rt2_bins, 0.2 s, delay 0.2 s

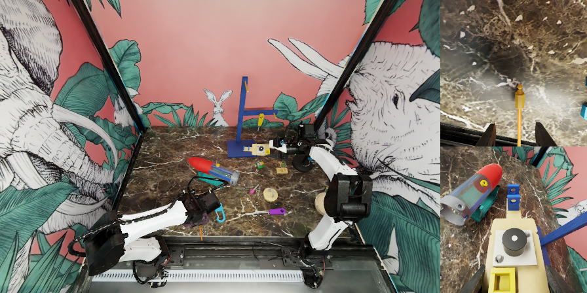R 417 -172 204, 28 85 -45, 91 -9 40, 56. L 138 158 59, 19 6 -98, 24 -97 -1, 36. Camera -106 52 886, 62 0 -78, 0 -100 0

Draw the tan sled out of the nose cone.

0 128 128 128 128 128 128 215 129 128 122 129 128 128 155
